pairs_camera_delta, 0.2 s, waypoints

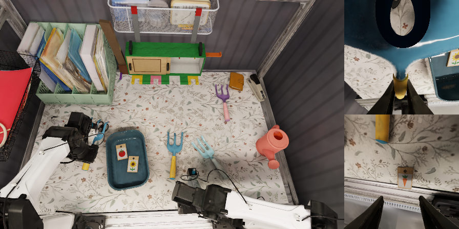R 66 336 770, -21 41 89, 97 1 22, 68. L -335 170 810, -9 44 89, 98 21 0, 23. Camera 908, 5 -46 -89

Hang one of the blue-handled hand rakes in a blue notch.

R: position x=+1 y=+0 z=+0 rotation rx=+0.3 ry=+0.0 rz=+0.3 | L: position x=+34 y=-74 z=-6 rotation rx=+16.0 ry=+2.5 rz=-3.0 grip=-22
